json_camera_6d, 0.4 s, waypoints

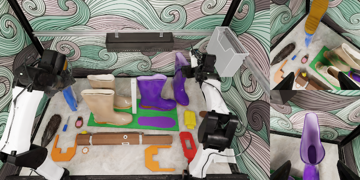R 317 -129 895, -8 -34 94, 98 -17 2, 84. L -328 -24 687, -24 4 97, 80 -56 22, 78. Camera 888, -1 -64 -77
{"right": {"position": [0.317, -0.129, 0.895], "rotation": [-0.155, -0.924, -0.349, 0.985, -0.174, 0.023], "gripper": 0.084}, "left": {"position": [-0.328, -0.024, 0.687], "rotation": [-0.548, -0.830, -0.103, 0.801, -0.556, 0.220], "gripper": 0.078}}

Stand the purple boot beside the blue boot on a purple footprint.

{"right": {"position": [0.315, -0.130, 0.897], "rotation": [-0.160, -0.923, -0.350, 0.983, -0.180, 0.027], "gripper": 0.085}, "left": {"position": [-0.328, -0.024, 0.688], "rotation": [-0.549, -0.830, -0.104, 0.801, -0.557, 0.220], "gripper": 0.078}}
